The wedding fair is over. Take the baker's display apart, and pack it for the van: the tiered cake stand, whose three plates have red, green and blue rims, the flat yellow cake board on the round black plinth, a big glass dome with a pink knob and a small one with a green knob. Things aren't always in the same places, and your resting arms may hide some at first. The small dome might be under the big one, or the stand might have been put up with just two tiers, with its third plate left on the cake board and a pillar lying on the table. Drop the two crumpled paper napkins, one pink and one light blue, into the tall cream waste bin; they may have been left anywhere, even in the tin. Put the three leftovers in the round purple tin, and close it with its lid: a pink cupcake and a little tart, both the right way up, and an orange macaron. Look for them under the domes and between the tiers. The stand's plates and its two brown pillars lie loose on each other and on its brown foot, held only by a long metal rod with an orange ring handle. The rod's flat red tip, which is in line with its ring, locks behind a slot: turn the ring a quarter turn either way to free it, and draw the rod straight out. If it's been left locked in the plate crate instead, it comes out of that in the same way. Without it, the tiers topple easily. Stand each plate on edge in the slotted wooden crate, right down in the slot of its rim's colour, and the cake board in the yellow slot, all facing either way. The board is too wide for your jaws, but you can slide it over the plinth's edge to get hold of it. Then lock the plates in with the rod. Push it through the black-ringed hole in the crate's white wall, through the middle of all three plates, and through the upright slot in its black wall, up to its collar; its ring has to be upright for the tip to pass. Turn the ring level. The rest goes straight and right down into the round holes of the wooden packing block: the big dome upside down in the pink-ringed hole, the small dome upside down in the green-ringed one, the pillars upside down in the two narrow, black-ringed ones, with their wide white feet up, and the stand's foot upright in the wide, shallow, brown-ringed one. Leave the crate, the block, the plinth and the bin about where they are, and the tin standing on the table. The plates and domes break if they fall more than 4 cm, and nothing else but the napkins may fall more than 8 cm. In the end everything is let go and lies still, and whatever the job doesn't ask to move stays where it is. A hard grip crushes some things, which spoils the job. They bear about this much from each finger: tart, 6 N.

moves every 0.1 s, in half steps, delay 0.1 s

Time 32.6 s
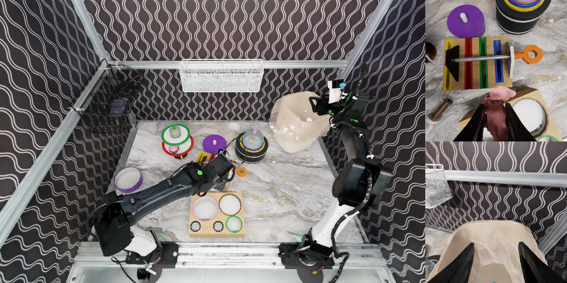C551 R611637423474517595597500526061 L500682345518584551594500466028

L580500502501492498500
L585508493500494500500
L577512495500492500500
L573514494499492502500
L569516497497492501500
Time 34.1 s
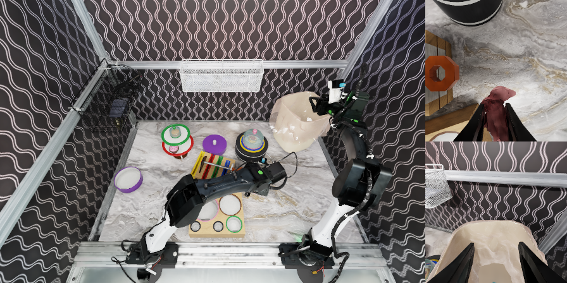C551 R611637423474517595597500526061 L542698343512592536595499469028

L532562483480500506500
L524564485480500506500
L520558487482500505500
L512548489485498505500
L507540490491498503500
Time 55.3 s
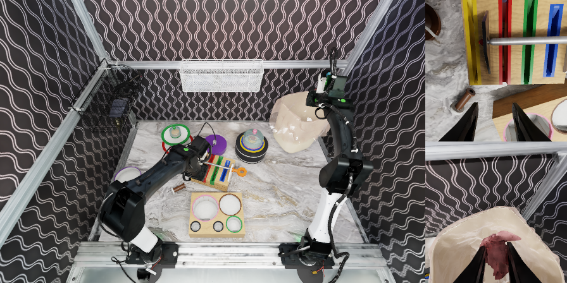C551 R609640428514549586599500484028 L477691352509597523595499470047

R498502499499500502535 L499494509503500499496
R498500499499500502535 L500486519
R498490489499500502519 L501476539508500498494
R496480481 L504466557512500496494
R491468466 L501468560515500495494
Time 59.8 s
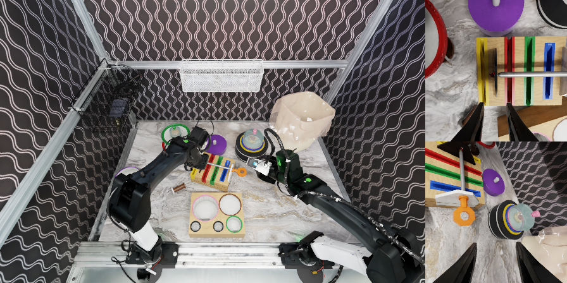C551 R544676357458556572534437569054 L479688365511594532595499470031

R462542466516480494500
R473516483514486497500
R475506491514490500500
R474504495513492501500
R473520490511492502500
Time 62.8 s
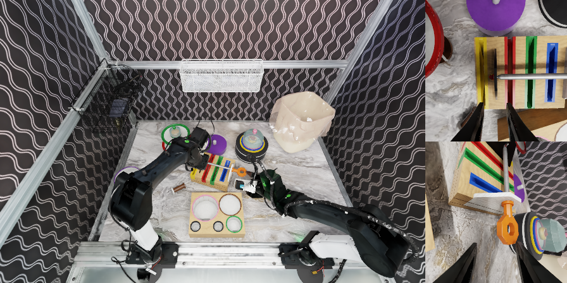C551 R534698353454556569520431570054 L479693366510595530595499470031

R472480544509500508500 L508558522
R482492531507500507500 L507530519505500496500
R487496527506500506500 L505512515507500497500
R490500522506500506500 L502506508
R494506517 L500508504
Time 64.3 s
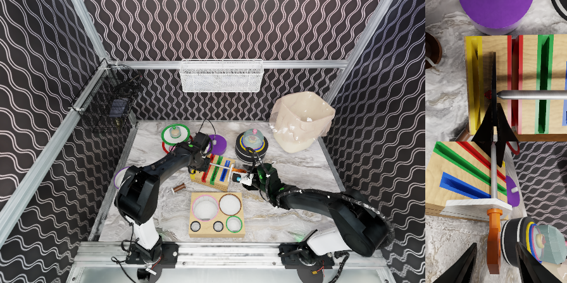C551 R531696363451550572523428566054 L480700369511594532596499470004

R507476526
R507476526
R502480518498500499493
R500486512497500498493
R496496500497500498491
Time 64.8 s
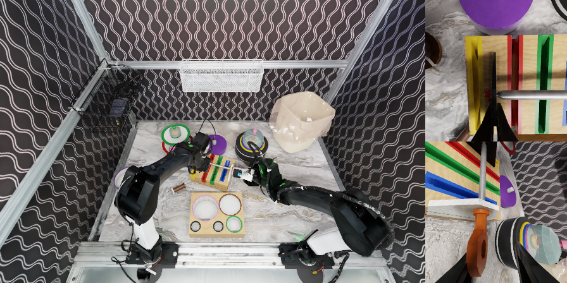C551 R532693365451551571522428566047 L480700369511594532596499470004

R490500493498500499494
R492498497
R490502493500502500493
R494504494499504502493
R495508492
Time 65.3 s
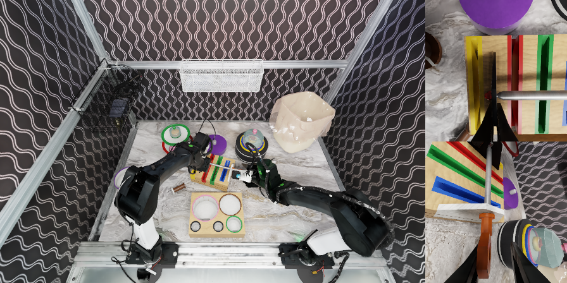C551 R530694364450551570520428567036 L480700369511594532596499470004

R500508496
R499506497499506502494
R498506496499506502494
R494508494
R498508496
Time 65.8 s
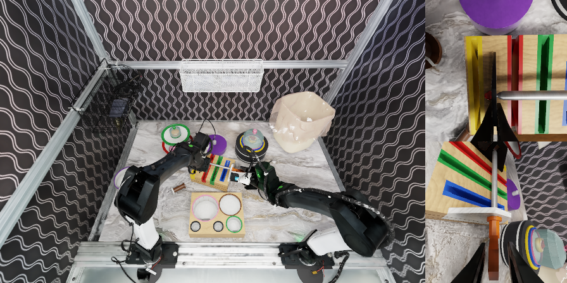C551 R529695361450551570520428567031 L480700369511594532596499470004

R502504501499506502500
R504504505499506502500
R504504505
R505504503498504503483
R505504503496504502483
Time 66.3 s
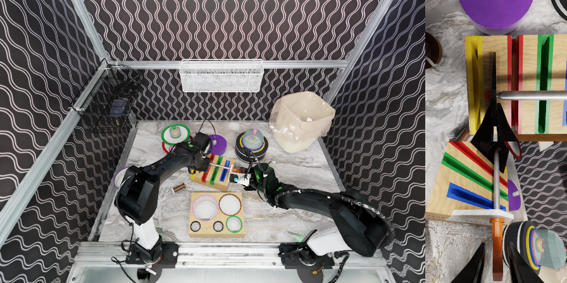C551 R528695361451551571521428566023 L480700369511594532596499470004

R505504503497504501491
R504504505
R502504504
R502502504
hold
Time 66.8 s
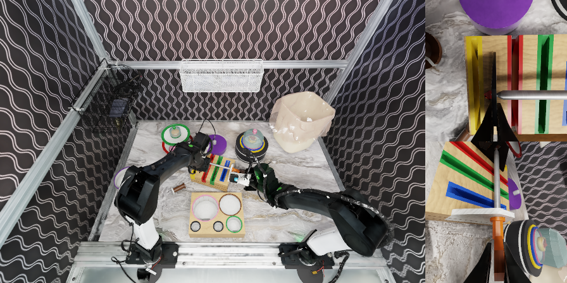C551 R529696361451551571522429567015 L480700369511594532596499470004

hold
hold
hold
R499498502500500500485
R499498502500500500485
R498500499500498500491
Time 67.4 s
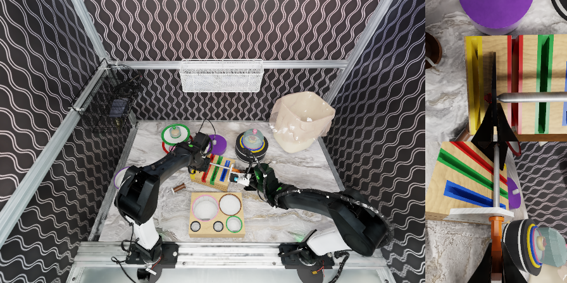C551 R529696361452551571522429566010 L480700369511594532596499470004

R497500498500498500491
R498500499500498500491
R498500499485498505491
R498502499470498509491
R496502495458498513491
R497504493453498515491
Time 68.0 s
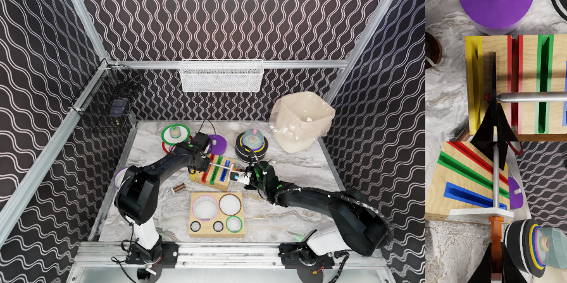C551 R529696362450557566524436573010 L480700369511594532596499471004

R497504491450498515491
R497506491449498517491
R497506491448500519491
R495506490448500519491
R496506488448500519491
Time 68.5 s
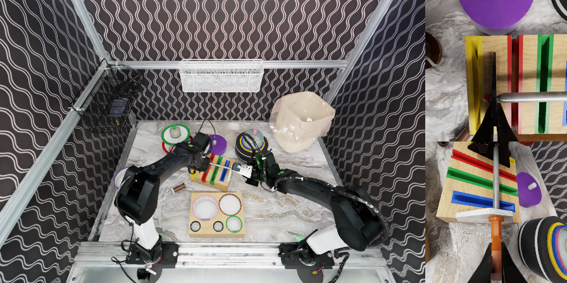C551 R529696361444569546528463589010 L480700369511594532596499471004

R496504488449500517491
R496504488449500517491
R496504488449500517491
R496504488462500514491
R497504491477500509491
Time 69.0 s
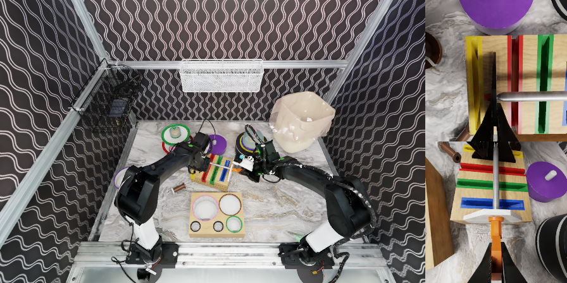C551 R528696361438574525531494595010 L480700369511594532596499471004

R497502491488500504491
R498502492491498503491
R497502493493498503491
R497502493493498503491
R497502493494498501491
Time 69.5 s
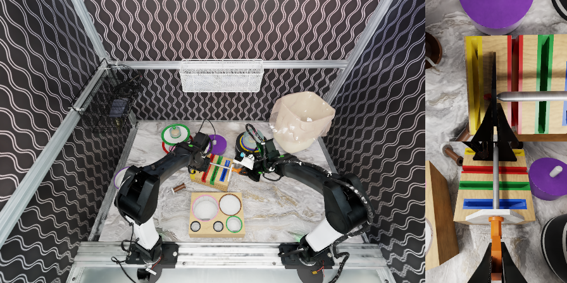C551 R528696361437574523531497595010 L480700369511594532596499471004

R497502493
R499502494
R499502494
R499502494
R499502494
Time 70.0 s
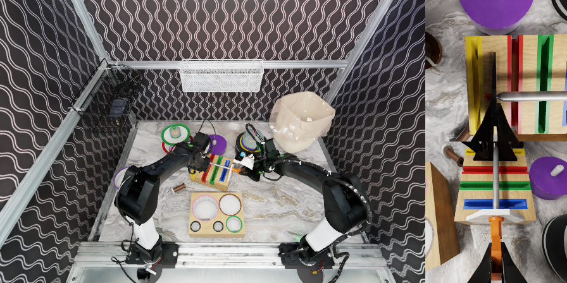C551 R528696361436574522531498595010 L480700369511594532596499471004

R500502496
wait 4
R508502495
R517502492
R524502489
R530502486
R534502484
R541502481501500498491
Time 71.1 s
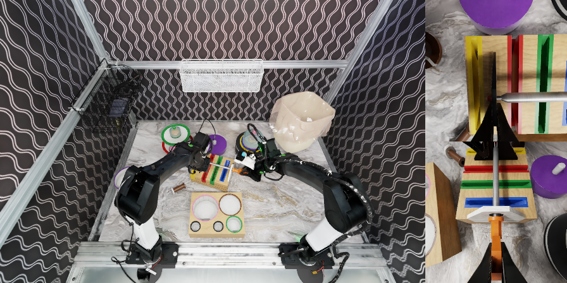C551 R530696360435573520531501595010 L480700369511594531595499470004

R547502478
R551502480499500497491
R542502482
R539502484
R540502483
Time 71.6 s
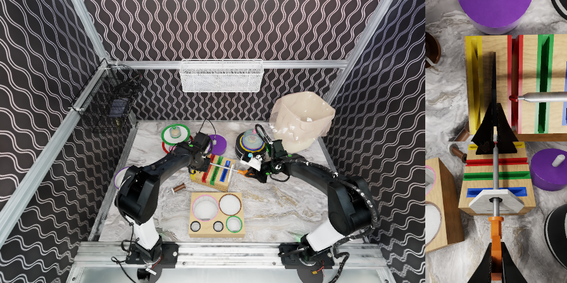C551 R536696358434573518531504595010 L480700369511594531595499470004

R540500483502500497491
R540500483
R539500484
R539500484502500497491
R539500484
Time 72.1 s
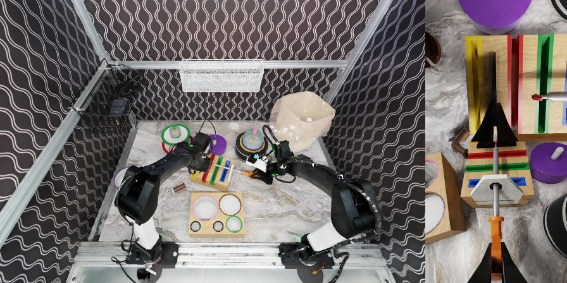C551 R542696356434573517531505595010 L480700369511594531595499470004

R539500484
R539500484
R537500483502500497491
R537500483
R537500483
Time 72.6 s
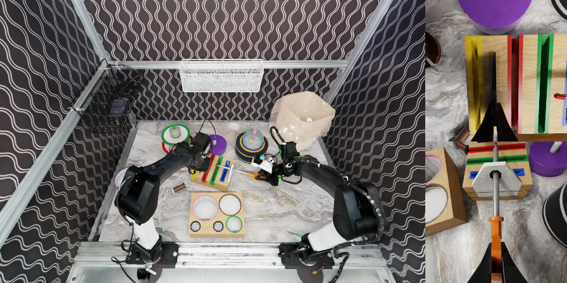C551 R548696354433573516531507595010 L480700369511594531595499470004

R537500483
R537500483502500497491
R537500483
R534500484
R531500485
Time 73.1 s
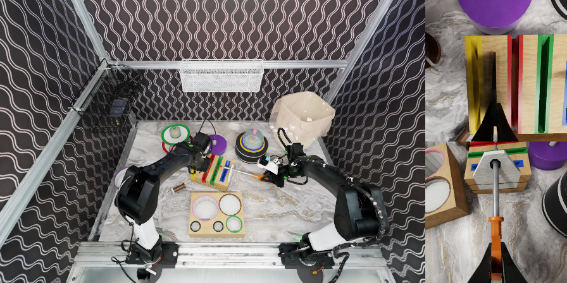C551 R553696352433573515531509595010 L480700369511594531595499470004

R528500487
R526500486502500497491
R526500486
R526500486
R522498488
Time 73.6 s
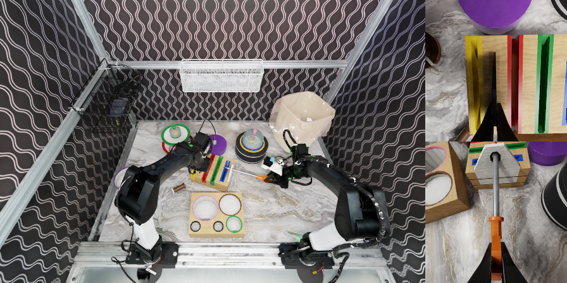C551 R557697351433573515531509595010 L480700369511594531595499470004

R515498491
R510498492
R509498494
R509498494
R509498494
R507500493
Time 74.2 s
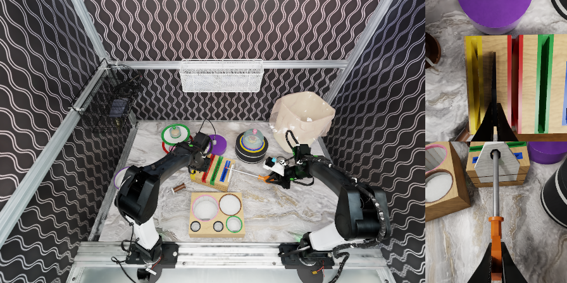C551 R558696351433573515531509595010 L480700369511594531595499470004

R505500496
hold
hold
hold
R505502496
R509502497
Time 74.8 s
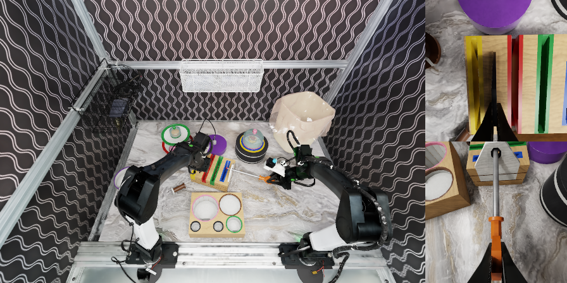C551 R559696350434573516531507595010 L480700369511594531595499470004

R515502495498500499491
R516502494
R514502493
R514500493494500501491
R514500493
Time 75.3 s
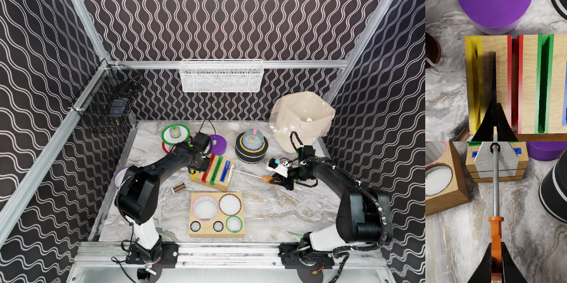C551 R562696349434574516531507595010 L480700369511594531595499470004

R513500491
R514500493
R517500492
R517500492
R514500493494498501491
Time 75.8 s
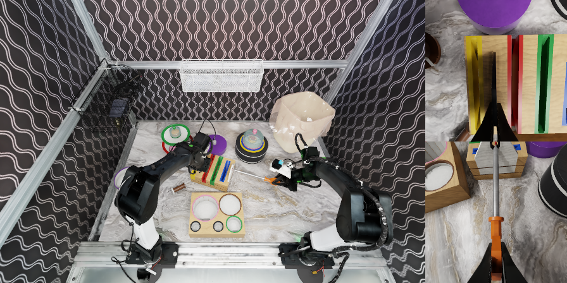C551 R566696348434573516532508595010 L480700369511594531595499470004

R509500494
R509498497
R511498498
R514498497
R510498499
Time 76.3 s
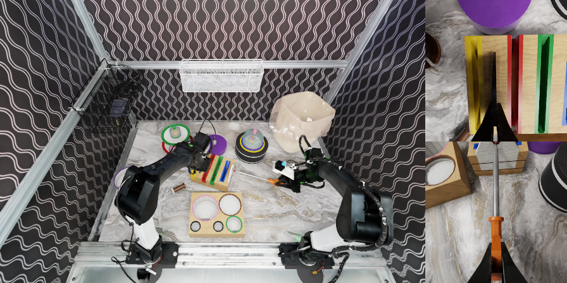C551 R569697347434574516531507595010 L480700369511594531595499470004

R503496502
R500496504
R498496506
R498496506
R498496506
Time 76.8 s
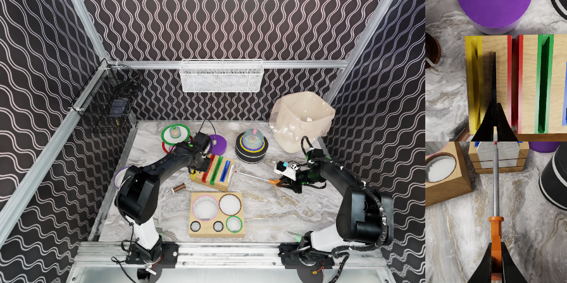C551 R569697346434574515531508595010 L480700369511594531595499470004

R498496506
R498498503
hold
hold
hold
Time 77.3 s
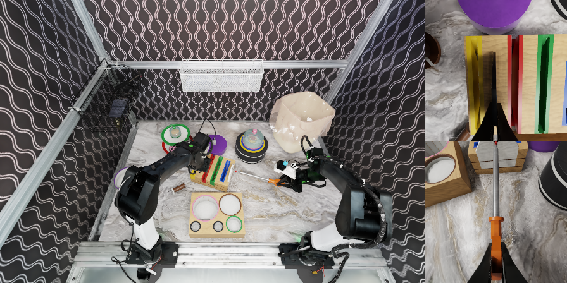C551 R569696347434574514531509595010 L480700369511594531595499470004

hold
R506498499 L498500499500500500527
R513498499501500498491 L500500500500500500527
R521510501505498492491 L500494493498502499518
R522522502509494487491 L499494480491502499500
R521540504511492483491 L498488473488502500500
R519554503510492480491 L496482469488502500500
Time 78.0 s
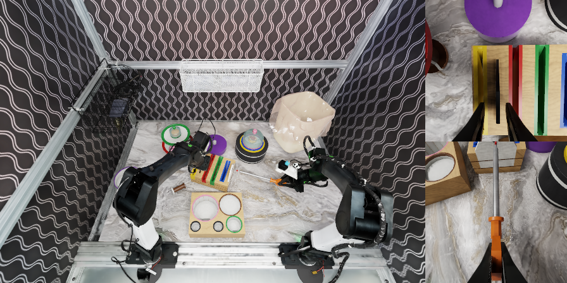C551 R571697348435574516530506595010 L480697371511592537596500471029

R518560502507492481491 L496482469487502501500
R516558501505494482491 L497482472487502501500
R513542501504496483491 L501488477487502501500
R509530497504498486491 L502490475488504500500
R509524494502498489491 L500490474488504500500
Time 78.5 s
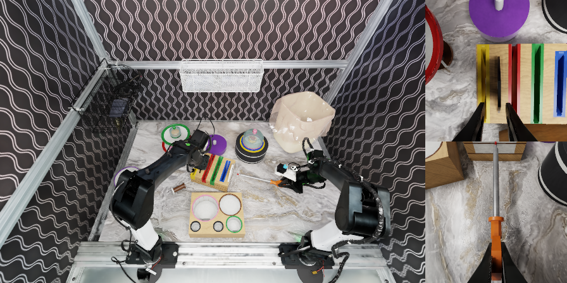C551 R573703349438577517528501596010 L479693369511593536596500471029

R508522491499498490491 L501486472488504500500
R507518493499498490491 L501484472488504500500
R505518492498498492491 L502484475488504500500
R505516492500500493491 L502486475488504500500
R502510494 L504490476486504500500
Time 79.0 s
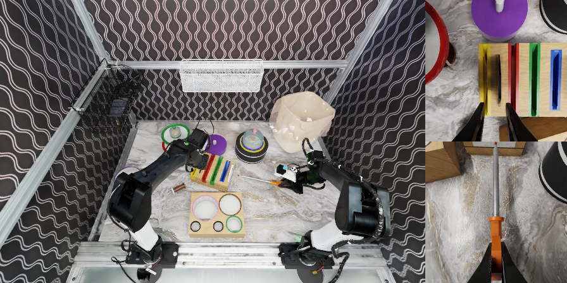C551 R574705349441579517528500596010 L478690368511592537596500471029

R501504498 L504496479486504500500
L506500480488504500500
R499496502 L504506479488504500500
R497494501 L504508479486504500500
R497494501 L504508479486504500500
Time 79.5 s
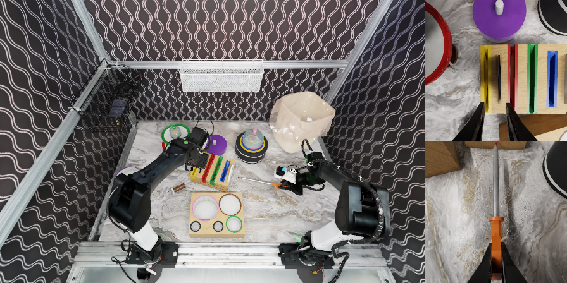C551 R574706348442580517527500596010 L478689368510593536596501471029

R498496499 L505506482488504500500
L507508485491502499500
L507510490493502500500
L506508494
L503506499
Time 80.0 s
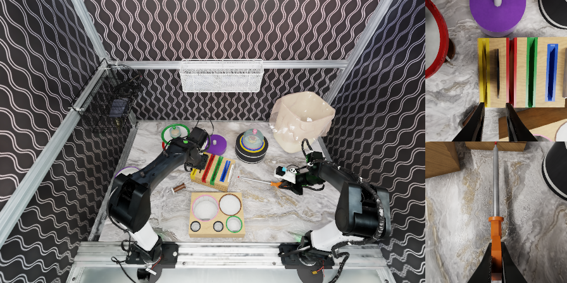C551 R574705348442580517527499596010 L478688365511594532596499470029

L502506501
L502508501
L502506501
hold
hold
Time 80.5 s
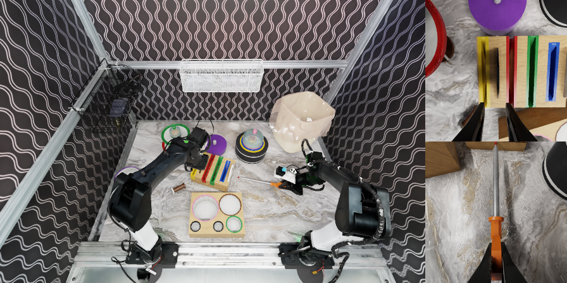C551 R574705348442580517527499596010 L478689365510594531596499470029

hold
R500506500
R500514500
R499522502
R500528504
R501530506
R501530506
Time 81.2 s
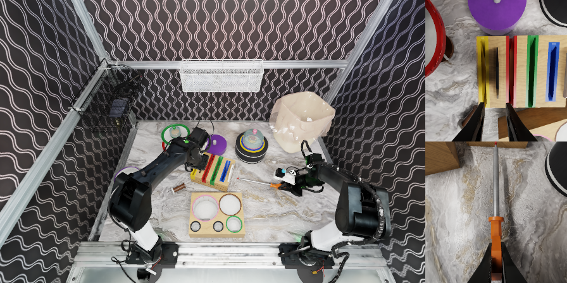C551 R574708348442579518527498596010 L478689365510594531596499470029

R501528506
R501528506
R500528504
R501528503
R501522503
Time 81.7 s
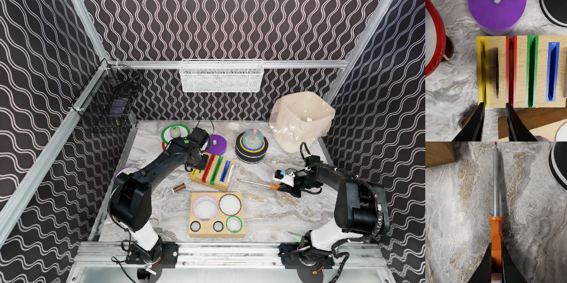C551 R574712348442579518527498596010 L478689365510594531596499470029

R500516504
R501512503
R499512502
R500512500
R498512499
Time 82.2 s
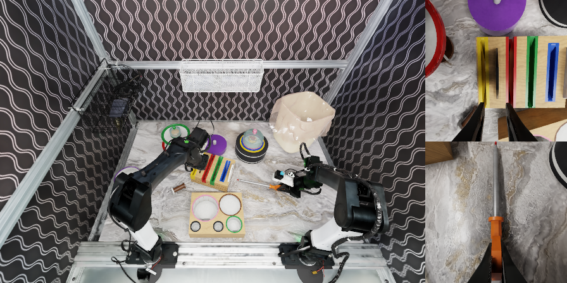C551 R574713348442579519527497596010 L478689365510594532596499470029

R498510499
R500504500
hold
hold
hold
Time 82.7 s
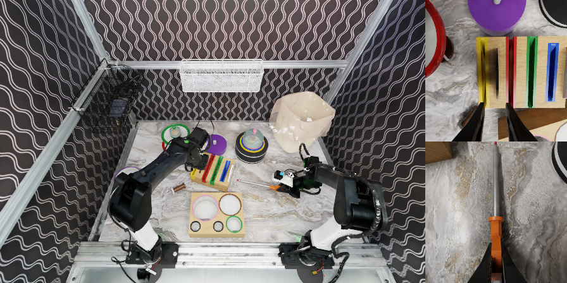C551 R574713348441579518527498596010 L478689366510594532596499470029

hold
hold
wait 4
R503502499498500499522
R503502499498500499522
R503488499498500499517
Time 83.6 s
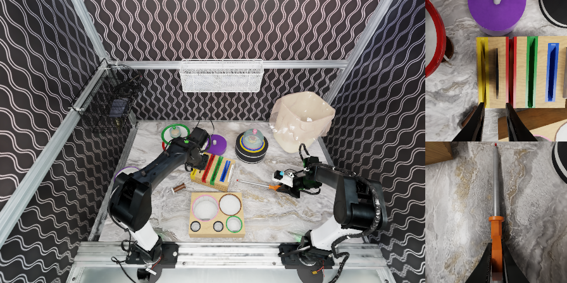C551 R574715348441579516527500596030 L478689366510594532596499470029

R501466503
R501442506
R502422508506498499500
R502418508508500498500
R499424502
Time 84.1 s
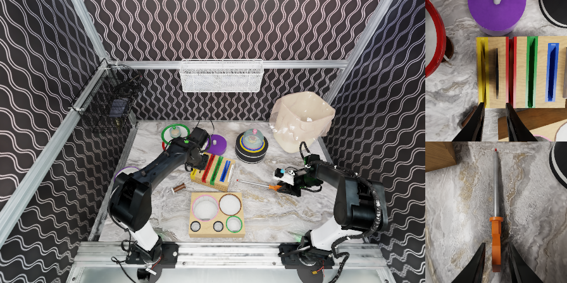C551 R574708349441579517527500596030 L478689366510594532596499470029

R491440499500500500500
R488450504
R480446523497504501500
R476438537497508501500
R472422565498512503506
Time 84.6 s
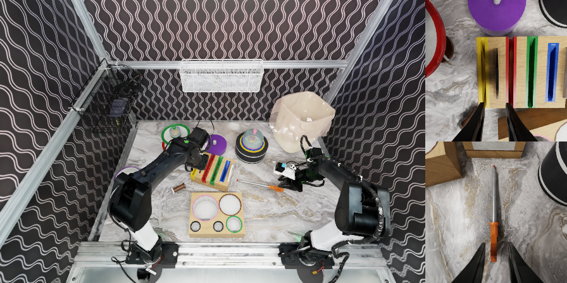C551 R572699352441579516528501596030 L478689366510594532596499470029

R471418581498516506506
R472414596497520508507
R471412600498522511505
R468410605500524512506
R467412607501522513500
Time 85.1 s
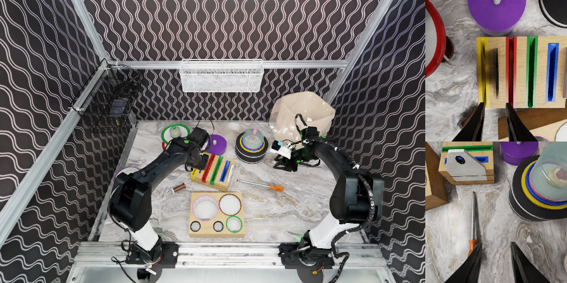C551 R567685372441577523537501593041 L478689366510594532596499470029

R467420595501520513505
R469430585502516511500
R472438570502514511500
R470444564503512509500
R473450556505510510500
